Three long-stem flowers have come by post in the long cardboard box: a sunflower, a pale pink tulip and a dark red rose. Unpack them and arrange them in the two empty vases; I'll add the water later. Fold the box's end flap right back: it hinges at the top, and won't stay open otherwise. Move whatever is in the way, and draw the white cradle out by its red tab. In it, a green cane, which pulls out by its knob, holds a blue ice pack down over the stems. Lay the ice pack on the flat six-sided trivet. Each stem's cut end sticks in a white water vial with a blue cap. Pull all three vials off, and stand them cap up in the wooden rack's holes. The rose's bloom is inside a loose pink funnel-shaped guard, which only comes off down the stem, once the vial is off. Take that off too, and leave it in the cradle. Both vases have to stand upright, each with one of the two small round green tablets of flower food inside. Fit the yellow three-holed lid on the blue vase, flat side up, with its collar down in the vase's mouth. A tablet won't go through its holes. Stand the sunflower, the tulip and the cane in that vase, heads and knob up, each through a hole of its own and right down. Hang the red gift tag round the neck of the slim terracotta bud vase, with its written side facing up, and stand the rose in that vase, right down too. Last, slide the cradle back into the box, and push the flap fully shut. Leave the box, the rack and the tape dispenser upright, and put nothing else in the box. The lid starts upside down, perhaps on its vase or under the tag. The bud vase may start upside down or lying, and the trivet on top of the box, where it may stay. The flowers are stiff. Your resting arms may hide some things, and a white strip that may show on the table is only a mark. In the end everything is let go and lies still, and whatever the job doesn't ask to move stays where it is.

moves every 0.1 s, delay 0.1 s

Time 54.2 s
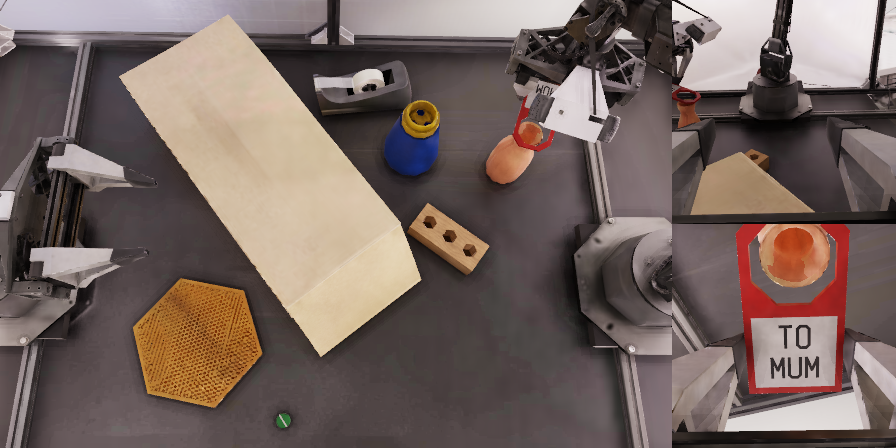C572 R572656345502600507405500531051 L458614289600493498498502400061

R501497502501502501490
R501498502
R501498503
R501499502
R501499502
R501499502
R501499502
R501499502
R501499502
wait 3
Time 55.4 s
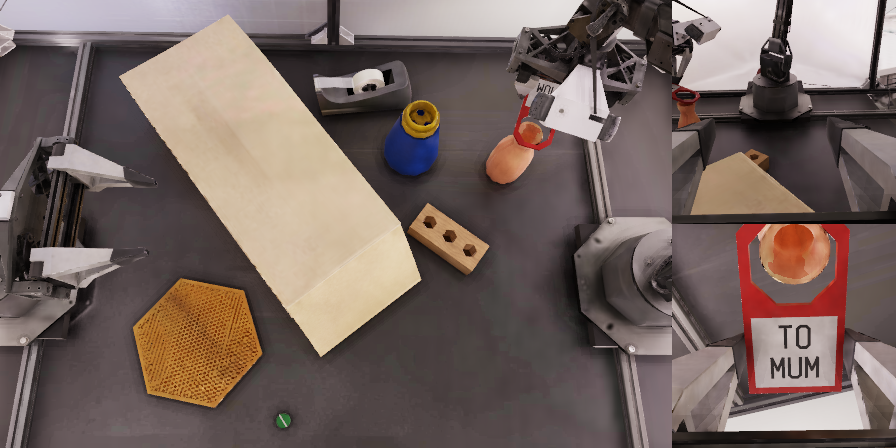C572 R573655345502600507405500532051 L458614289600493498498502400061

hold
R500504500
R500510500500499500490
R499513502497499500490
R500514504494499501490
R501515503490500502490
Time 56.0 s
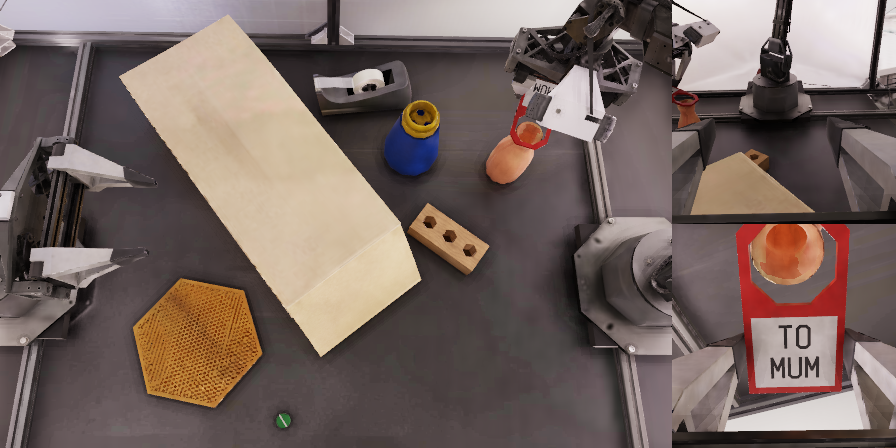C572 R572658346501600506405499532051 L458614289600493498498502400061

R501514503488500503490
R501515502487500503490
R500515502487499503490
R501517499488499502490
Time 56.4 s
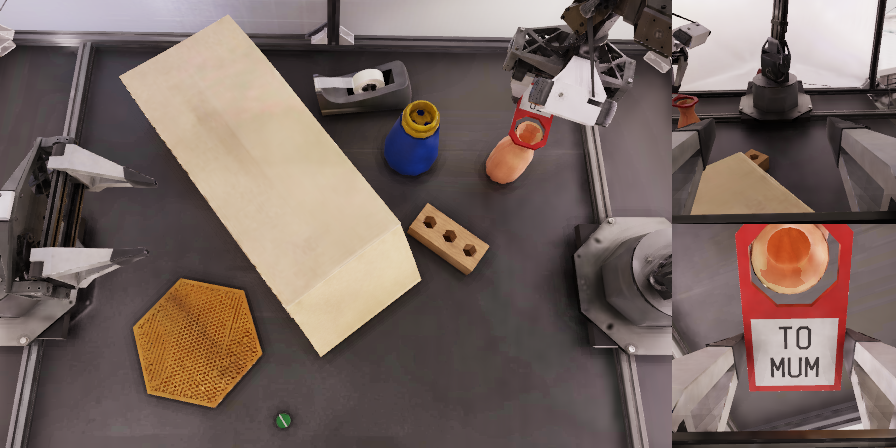C572 R572662347496600491405499532051 L458614289600493498498502400061

R502520497490499501490
R502519497493500501490
R502518498494500500490
R502514498496499500490
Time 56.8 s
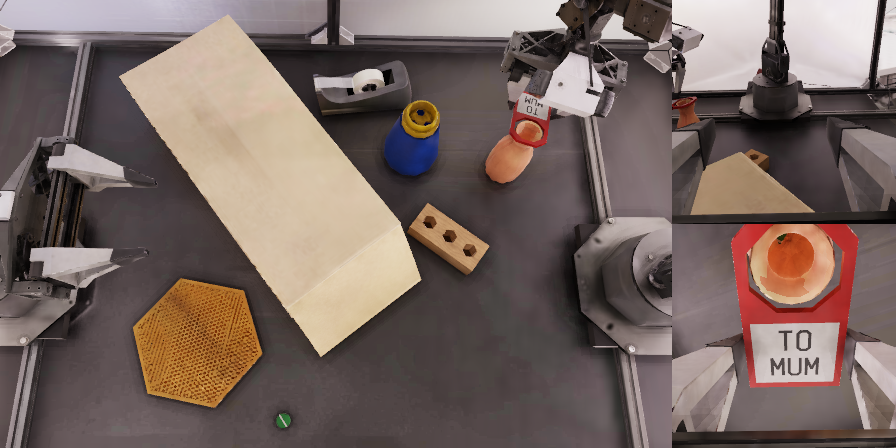C572 R572667347493598483406499533052 L458614289600493498498502400061

R502510497
R502506497
R503506496
R503505496
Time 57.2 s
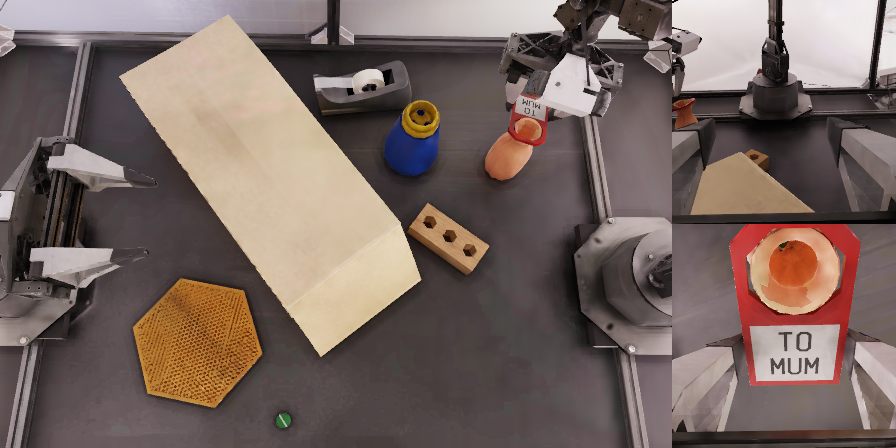C572 R572668347493598483406499533051 L458614289600493498498502400061

R503505496
R503506496
R503506496
R503506496
R503506496
R503506496
R503506496
R502505496
R502503497
R501503498
R501503498
R501503498
R501503498
R501503498
R501503498
R501503498
R501503498
R501503498
R501503498499500499514
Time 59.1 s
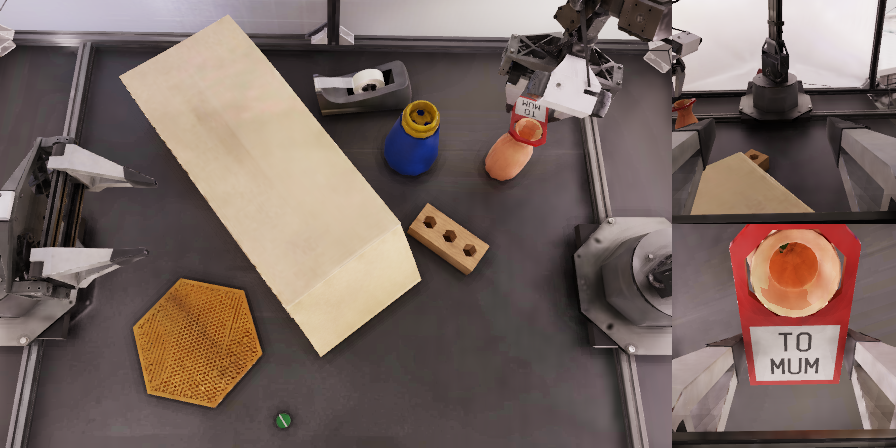C572 R572668347493598482405499532051 L458614289600493498498502400061

R501503498499500499510
R501502498499500499507
hold
hold
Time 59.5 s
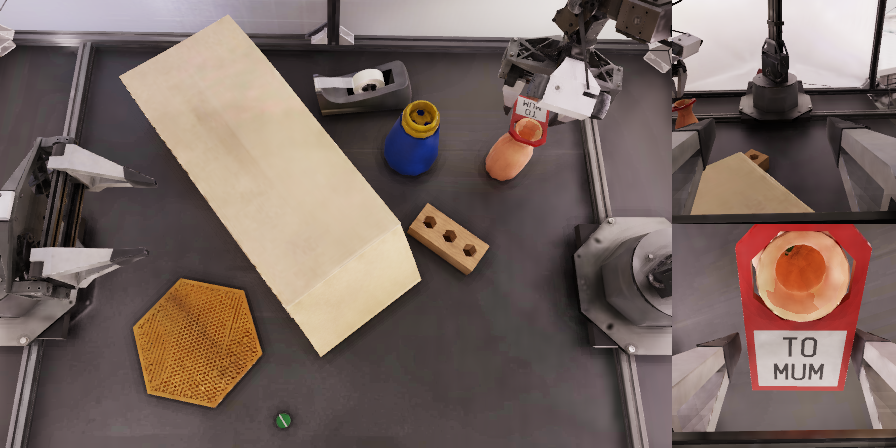C572 R573670346494598481405501532060 L458614289600493498498502400061

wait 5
R498498500500500500480
R497497501500500501480
R498497501500500501489
R498497502501500501490
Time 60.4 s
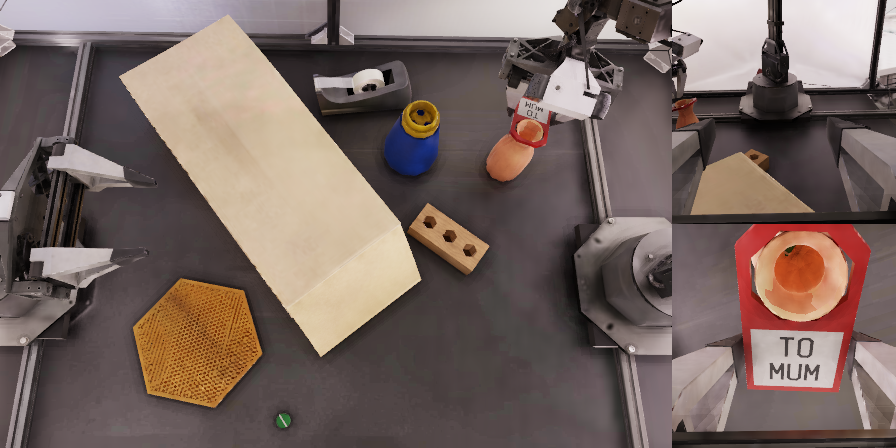C572 R573669346494598480405501532052 L458614289600493498498502400061

R498498502501500501490
R498498502
R498498502
R498498502
R498498502
R498498502
R498498502
R498498502
R498498502
R498498502
R498498502
R498498502
R498498502
R498498502
R498498502
R499498502
R499498501
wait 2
R499498497
R498497493500499500490
R498497494
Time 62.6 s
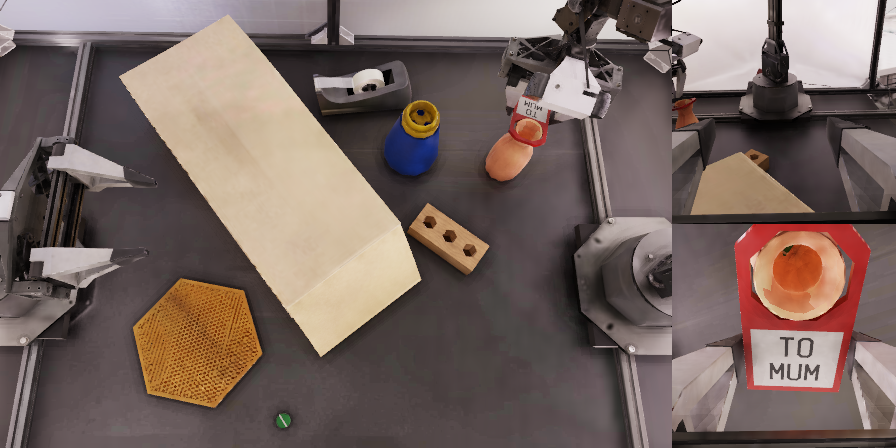C572 R572669346493598481405500532052 L458614289600493498498502400061

R500499495
R501500496
R502500496
R502500497503500498490
R502499498508500497490
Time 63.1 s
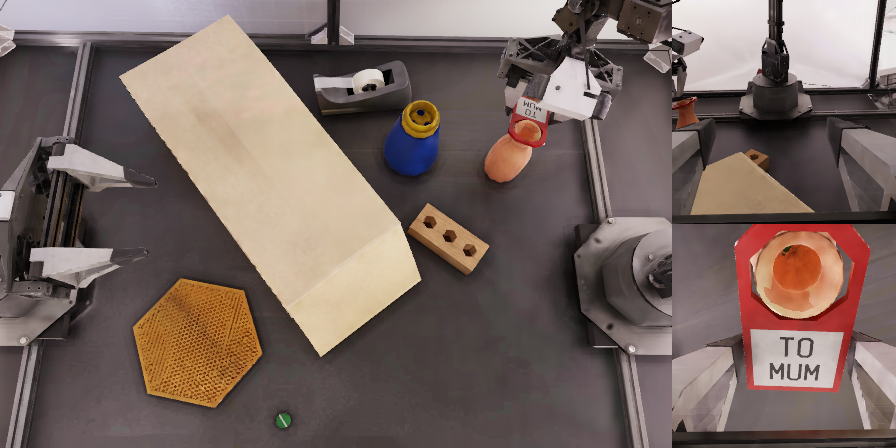C572 R572668346494598482405500532052 L458614289600493498498502400061

R502500497510500496490
R502500497511500495490
R502500497511499495490
R502500497511499495490
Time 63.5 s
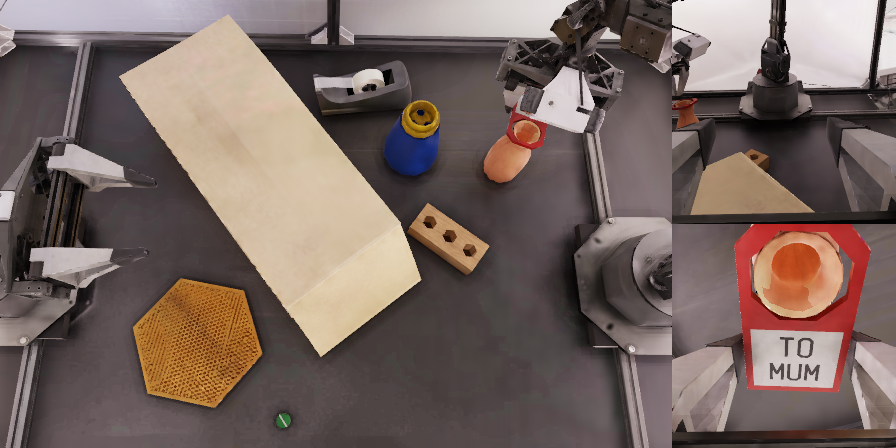C572 R572667346498600494405500533052 L458614289600493498498502400061

R503501498511499495490
R504501498511500495490
R503501498511499495490
R504501498510499495490
